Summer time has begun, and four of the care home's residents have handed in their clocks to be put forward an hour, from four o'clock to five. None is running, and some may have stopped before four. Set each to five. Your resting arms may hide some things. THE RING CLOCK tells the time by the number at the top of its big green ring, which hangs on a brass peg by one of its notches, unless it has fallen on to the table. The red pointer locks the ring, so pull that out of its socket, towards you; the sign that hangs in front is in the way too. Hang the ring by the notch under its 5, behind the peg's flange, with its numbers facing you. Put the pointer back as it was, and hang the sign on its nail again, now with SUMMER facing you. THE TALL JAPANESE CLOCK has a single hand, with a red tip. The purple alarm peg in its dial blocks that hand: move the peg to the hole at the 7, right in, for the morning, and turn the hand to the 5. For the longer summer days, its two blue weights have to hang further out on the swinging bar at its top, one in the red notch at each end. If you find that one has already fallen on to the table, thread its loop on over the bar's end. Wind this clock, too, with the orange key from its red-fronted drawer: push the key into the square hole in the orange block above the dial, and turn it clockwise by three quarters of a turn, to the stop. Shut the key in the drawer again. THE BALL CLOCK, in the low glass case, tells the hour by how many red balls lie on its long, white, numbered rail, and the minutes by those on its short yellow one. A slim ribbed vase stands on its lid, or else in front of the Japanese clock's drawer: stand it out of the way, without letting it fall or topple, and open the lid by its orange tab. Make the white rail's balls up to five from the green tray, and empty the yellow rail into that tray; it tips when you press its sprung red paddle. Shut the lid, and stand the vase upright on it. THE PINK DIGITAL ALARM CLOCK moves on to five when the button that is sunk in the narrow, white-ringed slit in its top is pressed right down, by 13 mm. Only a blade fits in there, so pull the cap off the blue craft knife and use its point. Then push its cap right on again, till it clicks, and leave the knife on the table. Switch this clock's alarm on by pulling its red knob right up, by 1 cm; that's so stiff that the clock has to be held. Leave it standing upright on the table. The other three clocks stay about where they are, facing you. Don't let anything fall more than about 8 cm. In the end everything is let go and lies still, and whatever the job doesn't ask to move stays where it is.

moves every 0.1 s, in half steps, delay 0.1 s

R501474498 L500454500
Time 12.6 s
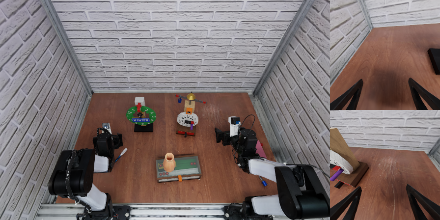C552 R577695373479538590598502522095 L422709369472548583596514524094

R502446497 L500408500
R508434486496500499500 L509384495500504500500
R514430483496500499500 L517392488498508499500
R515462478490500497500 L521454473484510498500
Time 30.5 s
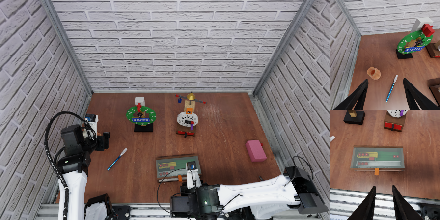C552 R523693301490578561599501515035 L430666348507559581599502489072

R490502487504506495500 L533500480485522496500
R498506493503504492500 L524508483488514496500
R501510496503504492500 L516510487490510497500
R504508498503502490500 L513510490492508497500
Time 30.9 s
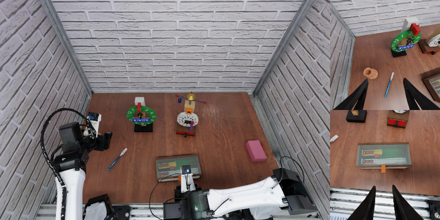C552 R519694299490578561599503512035 L433665346513561578598501482072

R506510502505502491500 L511508493492506497500
R507510508503500492500 L509506495494504498500
R507512511502500494500 L507504495495504496500
R510516513503500492500 L505502497
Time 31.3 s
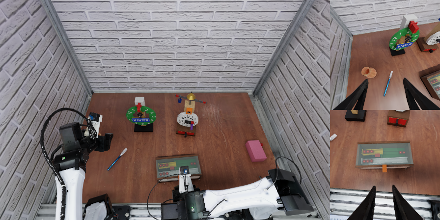C552 R518695299490578561599504512035 L434666346515563576598500480072

R513520516503500490500
R517524514503500487500
R520520510503498487500
R521516506503498487500
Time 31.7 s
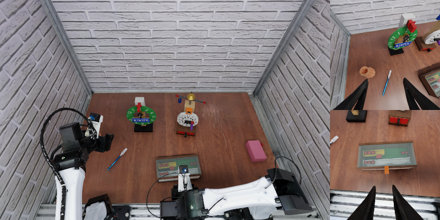C552 R517697300489578561599505511035 L434666345517564575598498479072

R522512505504498485500
R521510506503498487500
R521510506504498485500
R522510505504498485500
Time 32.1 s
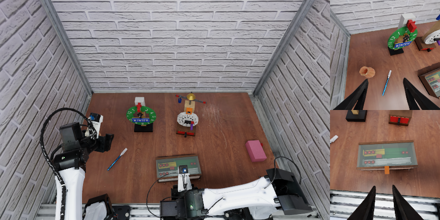C552 R517697300489578561599505512035 L434666345517564575598498479072

R522510505504500488500
R519506505503500490500
R512502504503500492500
R506498505
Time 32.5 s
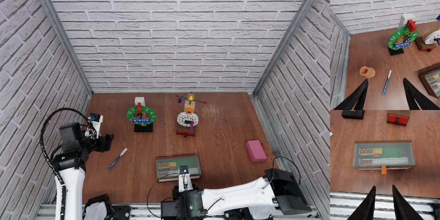C552 R519699300493579561599500512035 L434666345517564575598498479072

R502496504
R500496503
R498494503
R498496503
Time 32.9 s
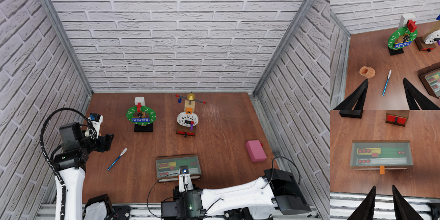C552 R520699301494578562599498512035 L434666345517564575598498479072

R496496502
R497496500
R497498500
hold
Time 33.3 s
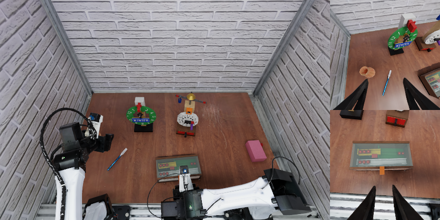C552 R520698301494578563599498512035 L434666345517564575598498479072

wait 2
R493516512
R489534527499500504500
R489548537501500506500
R489558537
R481550531
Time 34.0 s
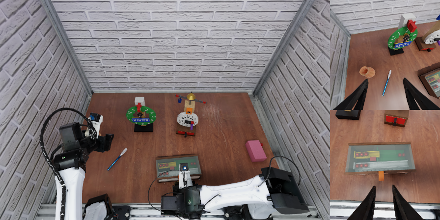C552 R520704306495578563600498510035 L434666345517564575598498479072

R478542528501496506500
R481530518499496507500
R485522509499496504500
R489514501
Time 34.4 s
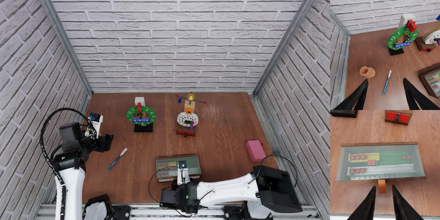C552 R518709310494577564600500510035 L434666345517563575598498479072

R493510499
R496508499
R498508499
R500508497497498500495
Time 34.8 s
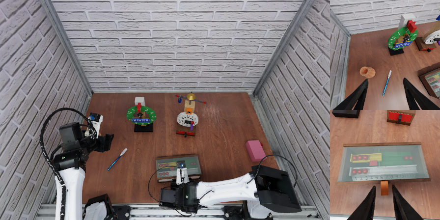C552 R517709310492577564599501511035 L434666345517563575598498479072

R502508497497498500495
R500506497497500500495
R500504497497500500495
R498502496497500500495
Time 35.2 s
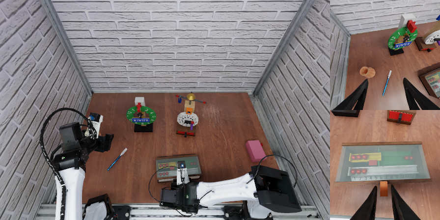C552 R518710310492577564599500511027 L434666345517563575598498479072

R498500496497500500495
R498500499499500502495
R498500499499500502495
R498498499500500500495
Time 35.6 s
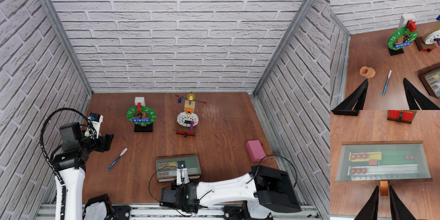C552 R517710310492577563599501512021 L434666345517563575598498479072

R498498499500500500495
R500498500500500500495
R500498500500500500495
R500498500500500500495
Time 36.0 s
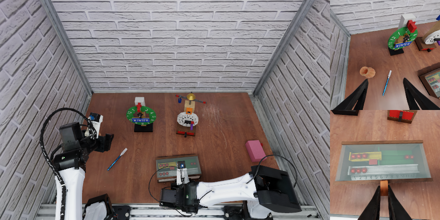C552 R518710310493577563599500512014 L434666345517563575598498479072

R497498500500500500495
R497498500500500500495
R497498500500500500495
R498474506496500499508
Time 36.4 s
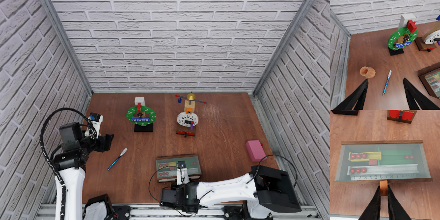C552 R518710310493577563599500512014 L434666345517563575598498479072

R497450510490500497500
R498430519488500496500
R499416527490498497500
R499410537493496499500
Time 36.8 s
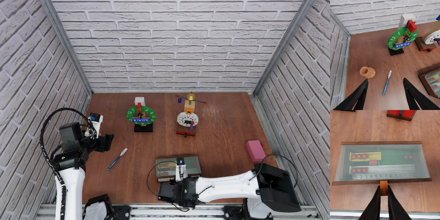C552 R517705311496583555599499510014 L434666345517563575598498479072

R500410546497496500500
R499418553497496500500
R500422558498498499500
R498426564498498499500
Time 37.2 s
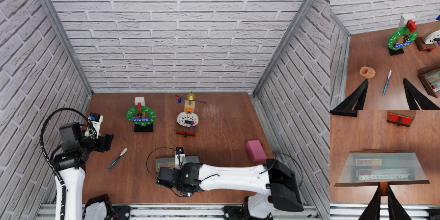C552 R516695317496588548599499510014 L434666345517563575598498479072

R497432572498498499500
R497448572494496498500
R496460570492494497500
R493468576492494497500
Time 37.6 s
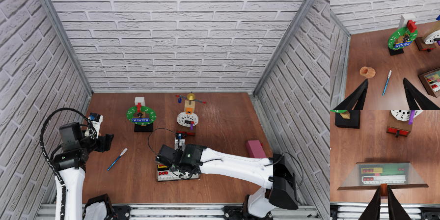C552 R515687327496590543600500509014 L434666345517563575598498479072

R492474581494494495500
R493484583494496495500
R492492578494496498500
R494498559496496499500
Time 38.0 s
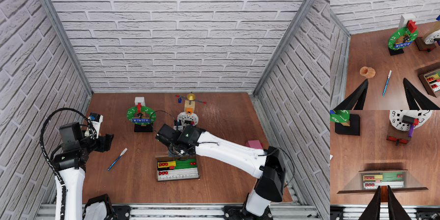C552 R514683339497593537600500509014 L434666345517563575598498479072

R494502549497496498500
R495506542497496498500
R494506543
R494506536501496498500
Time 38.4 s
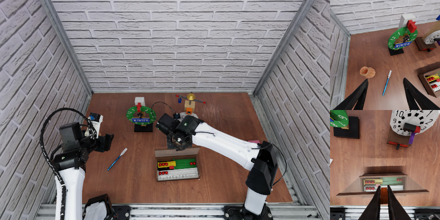C552 R514683345497594533600500510014 L434666345517563575598498479072

R495506532501496498500
R495508529501498498500
R495508532501498498500
R494508533
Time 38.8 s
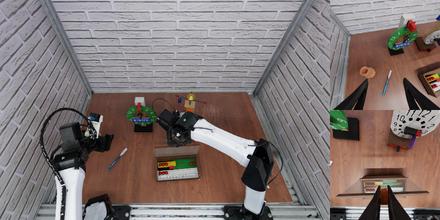C552 R514684347497595531599500510014 L434666345517563575598498479072

R492510532501498498500
R493508528
R495506522
R495506516
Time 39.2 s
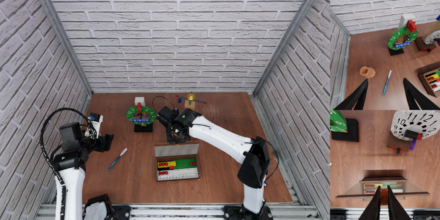C552 R513685350497595530599500510014 L434666345517563575598498479072

R495504516
R495504516
R496504515
R494504513
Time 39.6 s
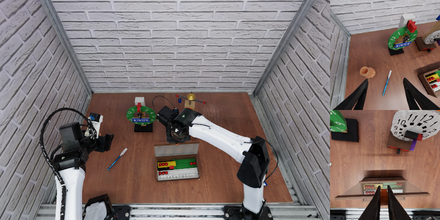C552 R513685350497595530599499511014 L434666345517563575598498479072

R496504512
R495502509
R495502506
R498502503
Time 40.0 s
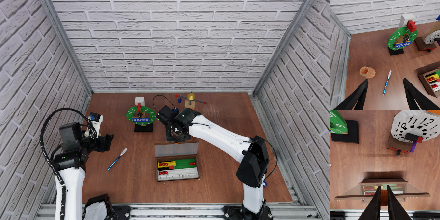C552 R513685352497595531599499511014 L434666345517563575598498479072

hold
hold
hold
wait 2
R498500499499500502521
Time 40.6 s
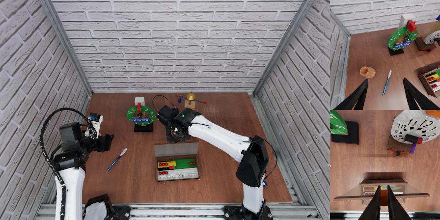C552 R513685352498595532599499511014 L434666345517563575598498479072

R498500499499500502521
R502500494497500500512
R509500489
R510500487495500496500
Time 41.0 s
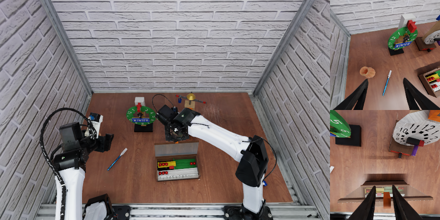C552 R512685353496594533599501511034 L434666345517563575598498479072

R509500489495500496500
R510476485495498496500
R508450483
R503440480498484499495
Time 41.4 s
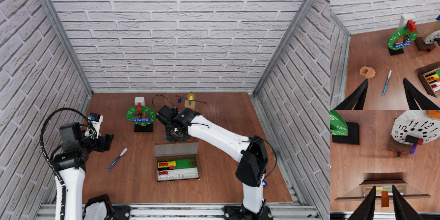C552 R513684352498595531599498511034 L434666345517563575598498479072

R499446476500472500495
R501466463498458496495
R499466456500448497495
R497462455500444500495
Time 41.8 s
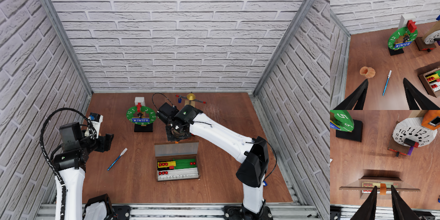C552 R514680349497595530597495526027 L434666345517563575598498479072

R493460457502440501495
R491462460502440504495
R491466460502438504495
R488468460502438504495
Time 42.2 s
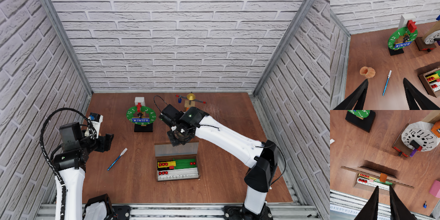C552 R515677344492596528586493551020 L434666345517563575598498479072

R485468460503438505495
R484470459503438505495
R484474459501438506495
R485478460501438506495
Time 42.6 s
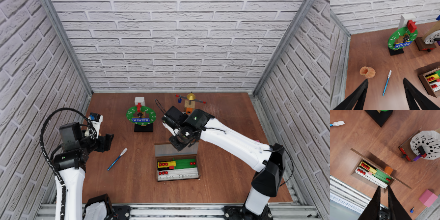C552 R515675339487596524568491573013 L434666345517563575598498479072

R485484460501438506495
R488494457501438506495
R485498458502438507495
R483514456502438507500
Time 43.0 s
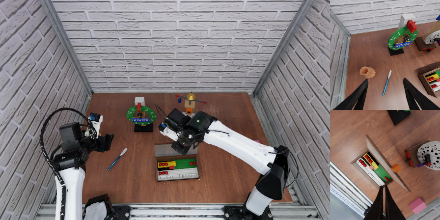C552 R516677334484597519546491589000 L434666345517563575598498479072

R482524458503436510500
R481542462503442510500
R476552469503446512500
R473540476504458514500
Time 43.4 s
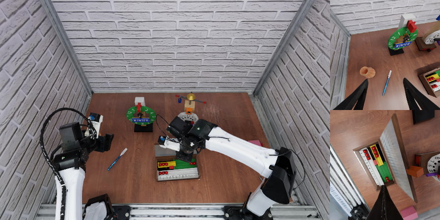C552 R518688328483598512520491598000 L434666345517563575598498479072

R469540481503462515500
R468534485505466517500
R471534485502470517500
R472528483502472517500
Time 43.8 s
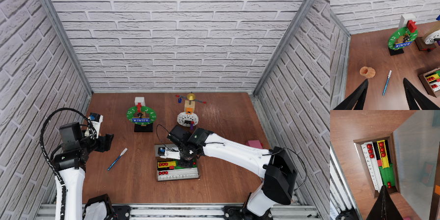C552 R518698326482598509505491600000 L434666345517563575598498479072

R470520486502476517500
R472506491502482514500
R471502492502486514500
R472502493500490513500
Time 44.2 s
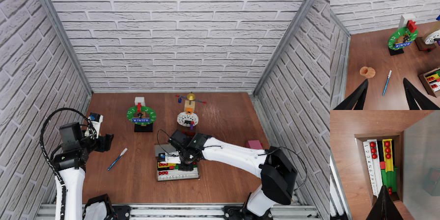C552 R517702325480597510497490599000 L434666345517563575598498479072

R477510490497492510500
R479512488495492509500
R479514488495492509500
R479518488497494508500
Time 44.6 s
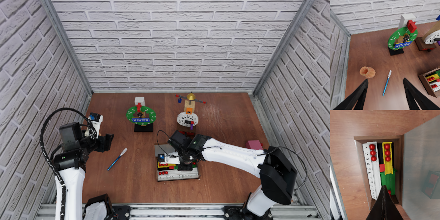C552 R516704325478597510495489599000 L434666345517563575598498479072

R479516488495494506500
R480510490495494506500
R482504491495496506500
R485498490497496508500
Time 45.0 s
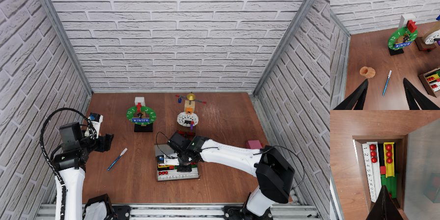C552 R515706325478597510495489599000 L434666345517563575598498479072

R486498489497496508500
R486498489495496506500
R486498489495496506500
R487496490495496506500
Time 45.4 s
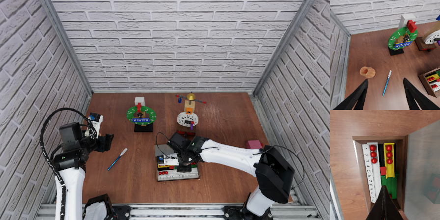C552 R515707325477597509494489599000 L434666345517563575598498479072

R489496494496498505500
R492498497
R496498499
hold
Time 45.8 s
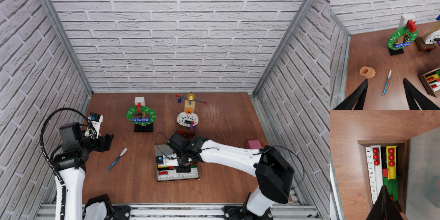C552 R514706324475597507493491599000 L434666345517563575598498479072

hold
hold
R493510505
R487522507
R481530511502502501500
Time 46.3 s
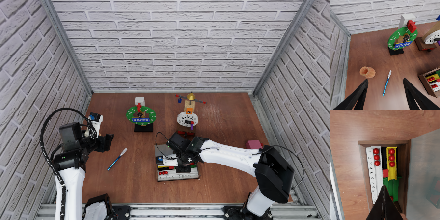C552 R513708324475597507493491599000 L434666345517563575598498479072

R479532511502504501500
R483520509
R491510505
R496502505
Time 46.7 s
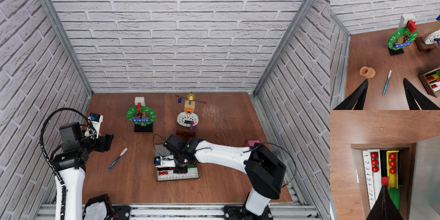C552 R510712325475597507492491599000 L434666345517563575598498479072

R499500504
R499504504
R499510504
R499516504
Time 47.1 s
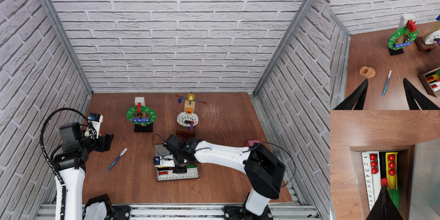C552 R510712325474596507493491599000 L434666345517563575598498479072

R500520503
R500522503
R502522501
R503520500
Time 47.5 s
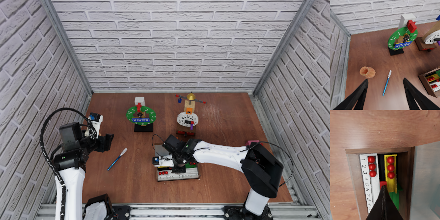C552 R508714326474596508493490599000 L434666345517563575598498479072

R507516498
R508514496
R510514497
R511514496499502494500
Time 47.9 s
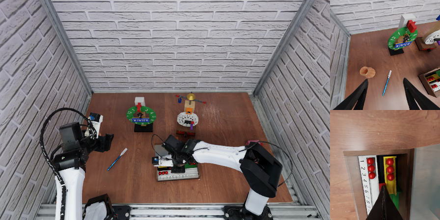C552 R508714326473596508494490599000 L434666345517563575598498479072

R511514496499502494500
R511514496499502494500
R511514496
R515492494
R521468493
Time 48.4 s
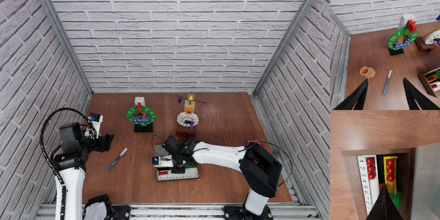C552 R508715326473596509494489599000 L434666345517563575598498479072

R525446491
R527426491
R517430498
R505442504
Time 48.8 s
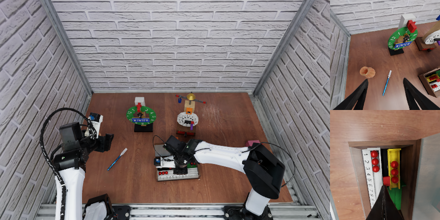C552 R512711323478597506494493600000 L434666345517563575598498479072

R498456509505500507500
R494460511505500507500
R493460512507500508500
R492460514507500508500
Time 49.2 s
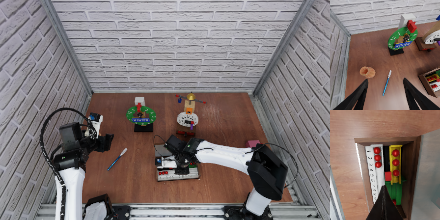C552 R513710323479598505494494600000 L434666345517563575598498479072

R490462513507500508500
R493474509505500507500
R496488505
hold
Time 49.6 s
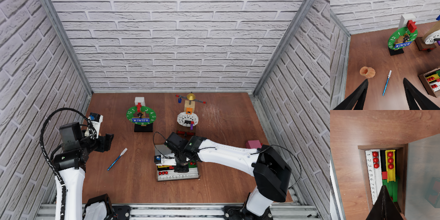C552 R511705324475597508494491599000 L434666345517563575598498479072

hold
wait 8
R498514503
R492528504
R489540504
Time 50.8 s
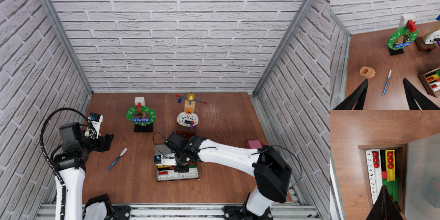C552 R511706324475596508494490599000 L434666345517563575598498479072

R489552504
R496544499
R500534497
R501526496
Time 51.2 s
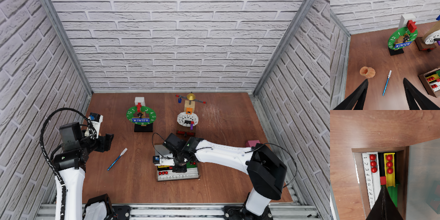C552 R509709325474596508494490599000 L434666345517563575598498479072

R501530496
R502536494
R503540492
R503540492
